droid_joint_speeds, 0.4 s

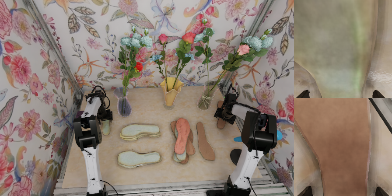R joints -16 120 80 -29 8 19, 446 -448 15, 30 -23 -93, -59 -81 1, 72. L joints 6 141 121 -72 0 -3, 464 352 21, -2 0 -100, 15 -99 -1, 72. Camera -80 79 883, 65 -2 -76, -5 -100 -2

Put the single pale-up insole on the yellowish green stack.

[0.00, 0.00, 0.00, 0.00, 0.00, 0.00, 0.23, 0.00, -0.01, -0.04, 0.05, -0.01, -0.02, 0.44]
